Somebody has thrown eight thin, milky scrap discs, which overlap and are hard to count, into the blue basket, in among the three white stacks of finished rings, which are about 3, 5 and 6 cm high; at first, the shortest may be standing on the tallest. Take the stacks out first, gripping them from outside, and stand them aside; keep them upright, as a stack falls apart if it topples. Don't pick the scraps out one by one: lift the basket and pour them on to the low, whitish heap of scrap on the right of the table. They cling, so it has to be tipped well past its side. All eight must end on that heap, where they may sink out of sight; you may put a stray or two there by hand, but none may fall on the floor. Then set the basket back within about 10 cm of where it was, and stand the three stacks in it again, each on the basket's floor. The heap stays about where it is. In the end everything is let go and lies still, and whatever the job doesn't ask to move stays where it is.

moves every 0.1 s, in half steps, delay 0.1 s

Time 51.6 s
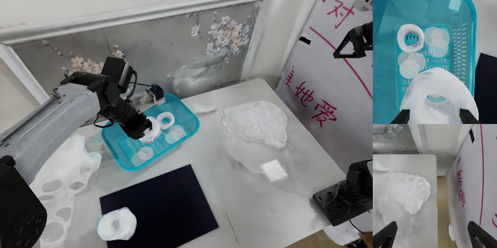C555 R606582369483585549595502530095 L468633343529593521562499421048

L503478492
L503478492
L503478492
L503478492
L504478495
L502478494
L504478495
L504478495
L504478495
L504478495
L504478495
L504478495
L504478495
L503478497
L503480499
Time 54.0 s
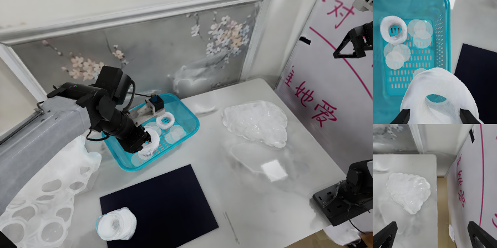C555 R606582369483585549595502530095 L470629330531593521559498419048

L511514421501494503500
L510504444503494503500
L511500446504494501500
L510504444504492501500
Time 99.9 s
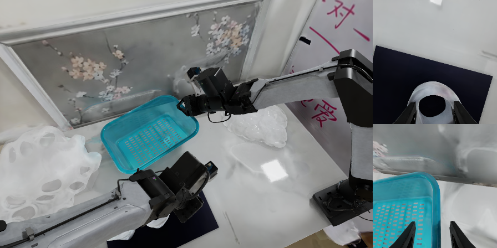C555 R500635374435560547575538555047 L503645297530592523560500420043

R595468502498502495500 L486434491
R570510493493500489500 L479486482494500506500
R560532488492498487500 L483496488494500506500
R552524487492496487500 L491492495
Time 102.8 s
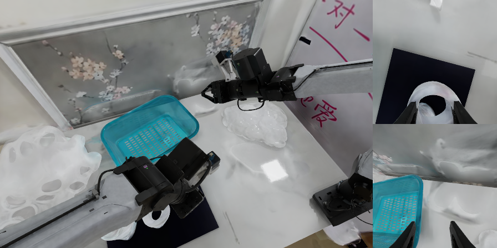C555 R516626376436560548575538554047 L501638296529593521560500420043

R517512495498500495500 L501490504
R514510497 L499494502
R510504497
R505502498
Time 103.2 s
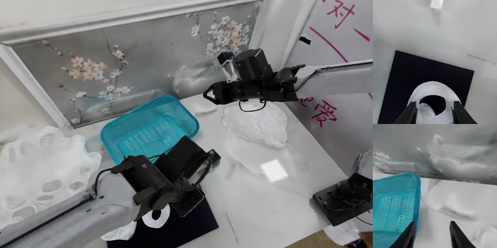C555 R518628375437561547576537553047 L502637296529593522560500420043

hold
hold
hold
R513502494494506498500 L487484523
R526502488489510494500 L477468545
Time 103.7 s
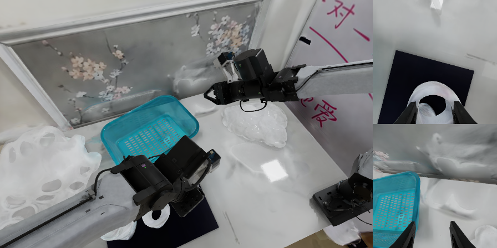C555 R519628375437562547576537553047 L501637297529593522560500420043

R536502483488514493500 L471458562
R538502482484516492500 L468468565
R545508482482520491500 L468488559492506504500
R545512482482522491500 L466508554489506507500
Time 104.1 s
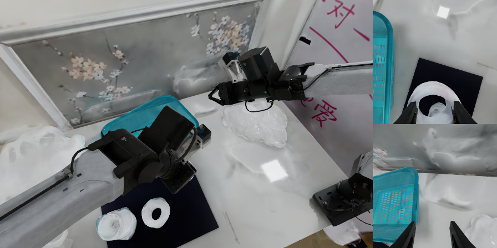C555 R524626372440566546579538548047 L496625310532591528563503422043

R547514483483522489500 L465522555487508506500
R547514483483522489500 L466526560488508504500
R546512485483522489500 L469528561490508505500
R548512483481524489500 L471530564490508503500
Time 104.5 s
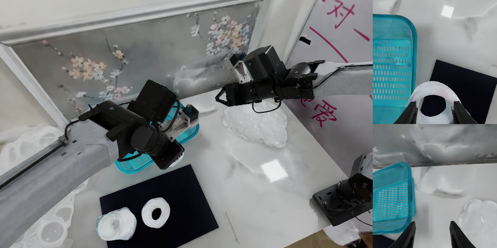C555 R530626369446572545584538540047 L489625323530592527563502423043

R549514482481524487500 L472530564490508503500
R549514482483524488500 L472530564491508501500
R548512483483524488500 L472530566491508501500
R547510483483524488500 L471532564489508500500
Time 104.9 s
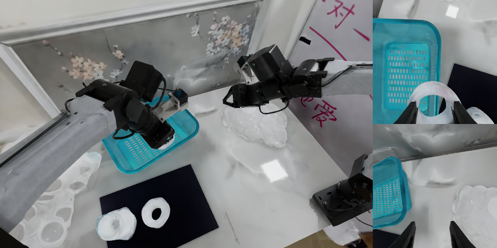C555 R536627365453577543588537530047 L483625335529592527563503422043

R547512483483524488500 L473534563489508500500
R545510480483524488500 L485552560487508500500
R544508480483524488500 L497572556487508500500
R538506482484524490500 L508580550487506500500
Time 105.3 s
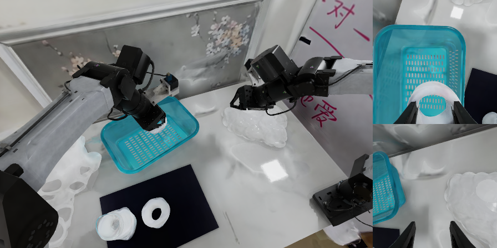C555 R542628362460583539592535519047 L478626349529592528562504422043

R533504480485524488496 L521594535487506500500
R528502480485524488500 L534600525490504498500
R526498482487522489500 L543600522492504497500
R520496475486522491500 L552604527495504496500
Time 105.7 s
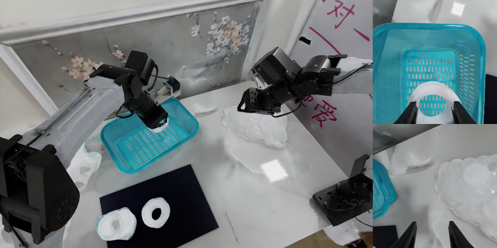C555 R547630358468588535595531508044 L479637354528593525561502421043

R517496470484524490500 L556610529495502496500
R512496472488522491500 L553596523495502496500
R510496472487524489500 L549586522
R510500465484526486500 L547578523
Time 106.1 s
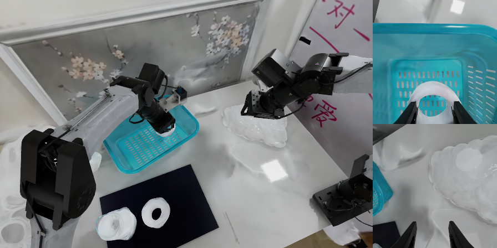C555 R549630353474592530596528498044 L484650357529593522560501420043

R504502459482528485500 L537568520
R502512454479530482500 L529566508
R499522451478530479500 L520554499494498498530
R497526448477532477500 L516544497494498498530
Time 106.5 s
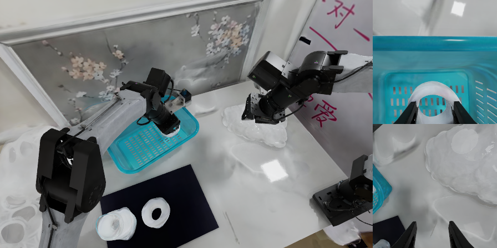C555 R548629346480595523596524486044 L487654361530592524560502420054

R496522452480530480500 L502520484494498500518
R496518458483528481500 L487496470492498499500
R495516460483524483500 L476472461492498499500
R498514471486520484500 L481460465
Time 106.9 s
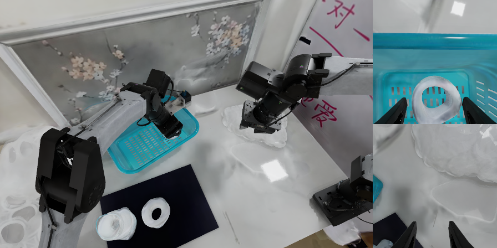C555 R546631339488598517595516474044 L486654358529593522560500420072

R496514469486518484500 L475438470
R496516464486518484500 L468436465
R490516458485518484500 L464442453492502499500
R493516466486516486500 L473464458489504500500
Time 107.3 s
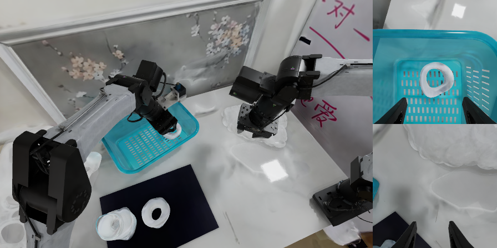C555 R543632335492599512594512468044 L481641356529592526561503421072

R495518466486516484500 L476472442490504498500
R495518466485518484500 L478478426489504500500
R491520461483518483500 L476472413490504498500
R495518466486514484500 L486472440494502498500
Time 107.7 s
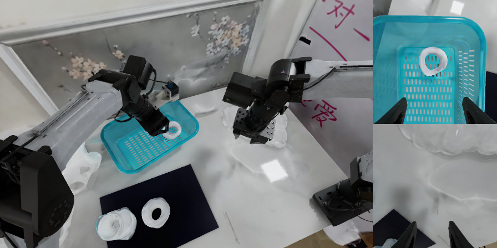C555 R541633331495600506592507461044 L476635347528593523561501421072

R498522470488514485500 L493486436
R498524470490512486500 L496508422494502498500
R492528469490512486500 L495524401490502498500
R495526473492510487500 L505514427495502496500
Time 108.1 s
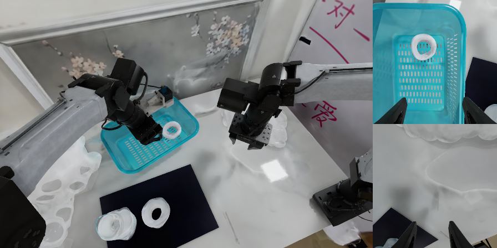C555 R540636327497600502590503457044 L472632336528594522561500421072

R494528476494508487500 L510506438
R492530480495506490500 L512508432
R490536480497506490500 L508516412
R492534482499504491500 L510512431
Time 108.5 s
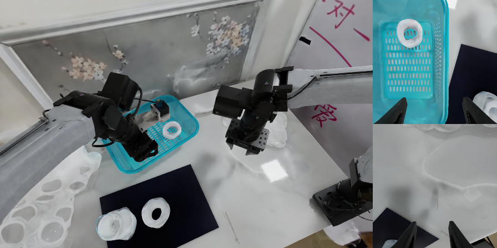C555 R538638325498600500589502455044 L471631324529593522560501420072

R493540483500504489500 L509514435
R497546484498504489500 L506522430
R499554485498504487500 L502534411
R503548486498504487500 L504526431
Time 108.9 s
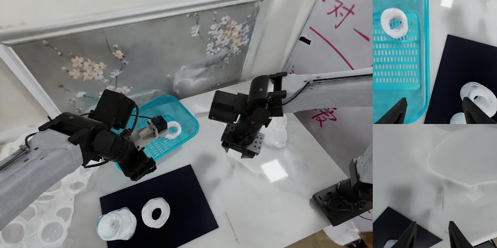C555 R535641324497600500589503455044 L471632312530593522559500419072

R507536488498504487500 L503524437498496499505
R509528488498502489500 L501530432498496499505
R512524490498502487500 L500538417
R514524490498502487500 L499532432
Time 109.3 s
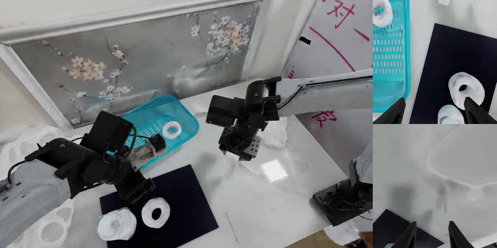C555 R534643323497600500589503455044 L471634301530593522559501419076

R514524490498502487500 L500528447
R514524490498502487500 L501528456
R517524489498502487500 L500532453
R517524489499502485500 L500528458
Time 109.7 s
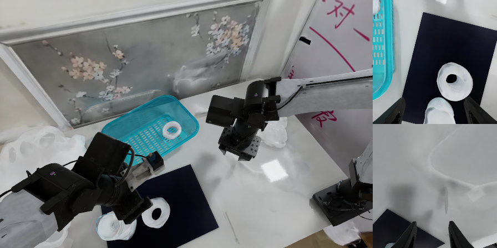C555 R534643324496600500589503455044 L470635293530592523559501419076

R517524489499502485500 L500526464
R514522490498502487500 L500524470
R516522491498502487500 L501524473
R516522491498502487500 L501524475
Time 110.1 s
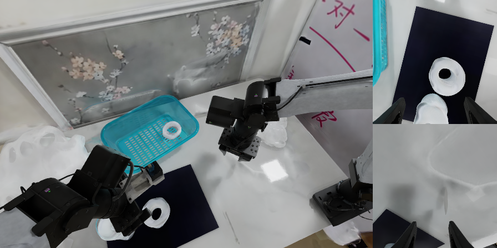C555 R534643323496600500589503455044 L470636289531592524559501419076

R516522491498502487500 L501526475
R516522491498502487500 L499526474
R516522491498502487500 L499524478
R516520491498502487500 L499522485
